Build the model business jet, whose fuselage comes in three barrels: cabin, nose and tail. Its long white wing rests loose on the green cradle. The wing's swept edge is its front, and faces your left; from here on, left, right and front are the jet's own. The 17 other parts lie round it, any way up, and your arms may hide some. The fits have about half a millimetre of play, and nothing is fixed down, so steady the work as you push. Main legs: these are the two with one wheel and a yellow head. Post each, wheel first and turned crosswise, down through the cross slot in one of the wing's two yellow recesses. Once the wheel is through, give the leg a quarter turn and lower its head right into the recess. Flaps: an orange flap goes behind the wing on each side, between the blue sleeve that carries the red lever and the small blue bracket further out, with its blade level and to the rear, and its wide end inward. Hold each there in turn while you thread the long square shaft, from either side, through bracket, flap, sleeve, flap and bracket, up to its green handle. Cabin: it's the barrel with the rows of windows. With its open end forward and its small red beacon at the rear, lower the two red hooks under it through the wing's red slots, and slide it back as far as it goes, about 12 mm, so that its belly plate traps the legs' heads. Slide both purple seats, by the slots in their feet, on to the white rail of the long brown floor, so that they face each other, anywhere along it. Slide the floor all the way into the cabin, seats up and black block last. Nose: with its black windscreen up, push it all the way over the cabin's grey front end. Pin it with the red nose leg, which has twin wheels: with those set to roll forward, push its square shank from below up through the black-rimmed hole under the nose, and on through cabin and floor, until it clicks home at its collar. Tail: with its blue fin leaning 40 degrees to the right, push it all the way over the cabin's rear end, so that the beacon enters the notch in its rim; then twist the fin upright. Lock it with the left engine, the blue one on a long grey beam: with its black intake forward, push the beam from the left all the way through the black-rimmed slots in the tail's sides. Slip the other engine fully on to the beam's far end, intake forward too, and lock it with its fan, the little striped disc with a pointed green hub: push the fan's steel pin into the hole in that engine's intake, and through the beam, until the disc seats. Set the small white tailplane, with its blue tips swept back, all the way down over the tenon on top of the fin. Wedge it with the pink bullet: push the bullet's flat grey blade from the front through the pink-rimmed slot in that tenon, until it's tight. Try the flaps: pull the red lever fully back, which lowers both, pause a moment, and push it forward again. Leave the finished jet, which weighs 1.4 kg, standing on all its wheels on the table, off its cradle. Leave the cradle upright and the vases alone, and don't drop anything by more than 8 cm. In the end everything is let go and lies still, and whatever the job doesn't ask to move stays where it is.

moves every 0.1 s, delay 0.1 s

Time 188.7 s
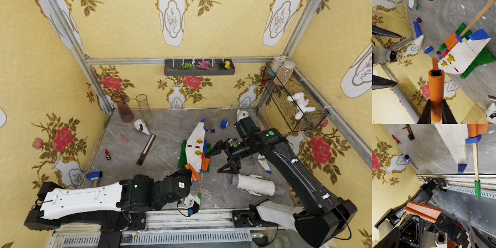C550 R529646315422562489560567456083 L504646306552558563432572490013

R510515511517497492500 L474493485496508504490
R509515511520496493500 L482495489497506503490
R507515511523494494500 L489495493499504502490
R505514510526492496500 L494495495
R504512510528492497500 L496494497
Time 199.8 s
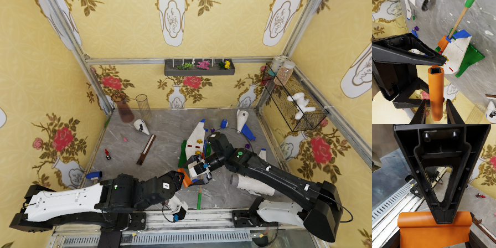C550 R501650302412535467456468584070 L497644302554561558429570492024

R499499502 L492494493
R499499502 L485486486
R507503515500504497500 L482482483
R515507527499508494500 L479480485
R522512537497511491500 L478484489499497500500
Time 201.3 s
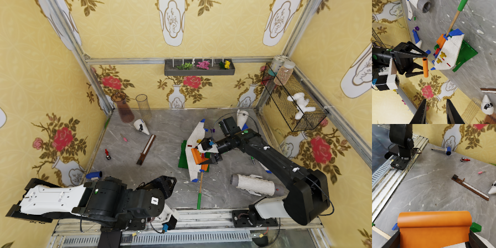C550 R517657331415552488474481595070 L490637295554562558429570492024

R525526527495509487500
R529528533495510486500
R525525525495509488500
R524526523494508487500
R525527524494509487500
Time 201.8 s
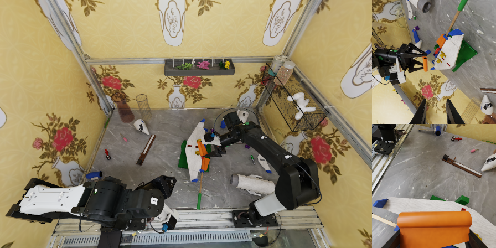C550 R524663342420560495482485597070 L490637295554562558429570492024

R528530531494510486500
R525528524494509488500
R525528523494509488500
R526528524494509487500
R529530530493511487500
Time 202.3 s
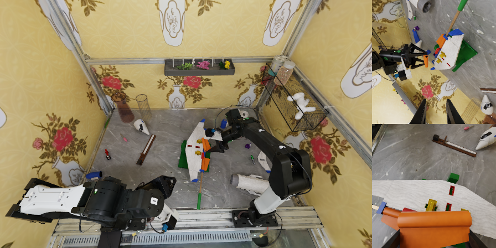C550 R530669353427568501491489599070 L490637295554562558429570492024

R526528523493509488500
R526530521493509488500
R526530522492510488500
R529533528492512487500
R526530522492510489500
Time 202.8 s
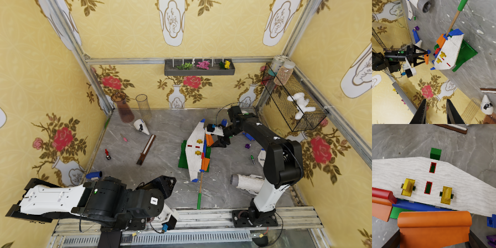C550 R537677365435576506500492600070 L490637295554562558429570492024

R526530520492510489500
R525528520493510489500
R525528521493510489500
R524528517493510490500
R521526513493509491500
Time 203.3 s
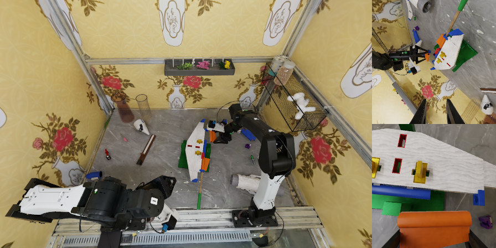C550 R544684375443582509508495600070 L490637295554561558429570492024

R517521507494507493500
R510517506495505494500
R505516505495505495500
R502516505495504495500
R501517505495504495500
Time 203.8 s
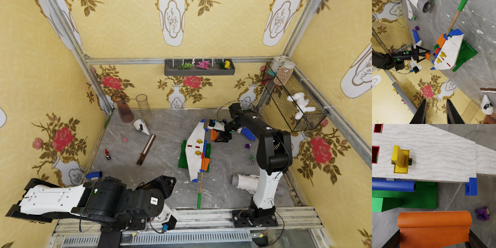C550 R546686378446584511513496599070 L490637295554561558429570492024

R499516503495504495500
R497516503495503495500
R498516503495503496500
R500515502495503496500
R503515499495503496500
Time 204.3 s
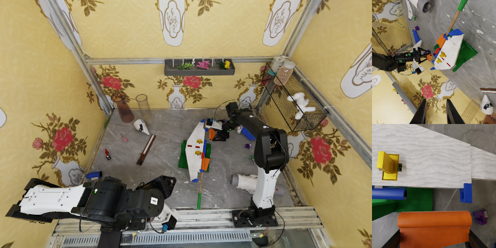C550 R543687381448585511514496599070 L490637295554561558429570492024

R504514497495503496500
R504513497496503496500
R504513497496502497500
R504513497496502497500
R504512496496502497500
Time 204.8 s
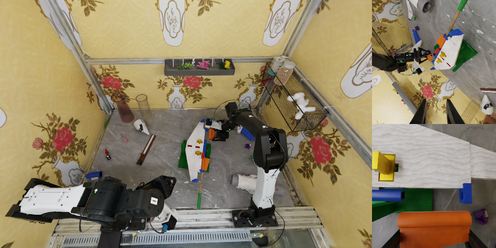C550 R543688381449585511515497599070 L490637295554561558429570492024

R504511496496501498500
R502507496
R501504497
R501503497
R501502497
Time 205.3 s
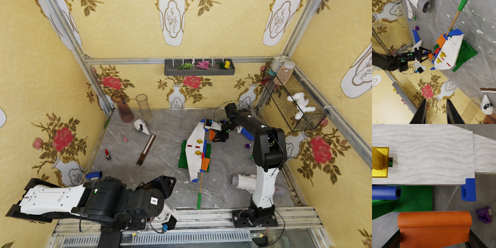C550 R544690381451587509516499599070 L490637295554561558429570492024

R501502497
R500501498
R500501498
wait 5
R498500500501498501500
R497500500501495501500
R495500500501492502500
R494499501501491502500
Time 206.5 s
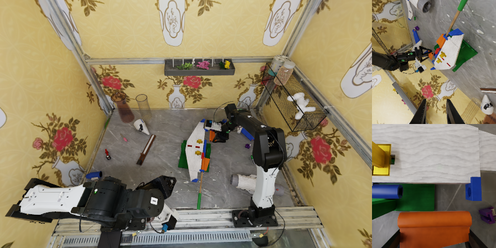C550 R544692379451587506514501599070 L490637295554561558429570492024

R493495503502492503500
R494490505504495503500
R494488505504496503500
R495488505504497503500
R495488505503498503500
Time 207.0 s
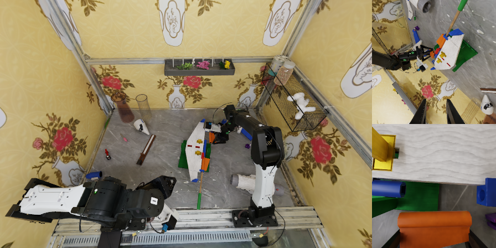C550 R544693379451587503509501600070 L490637295554561558429570492024

R495490505503499502500
R497494502
R498497500
R499498500
R499498500
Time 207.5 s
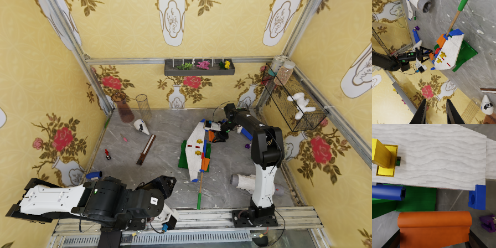C550 R542692380449586504508500600070 L490637295554561558429570492024

R499498500
hold
hold
hold
R501498501
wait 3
R500499501
R498499501
R497499501
R496498501
R496499501
R496498502
R498499503
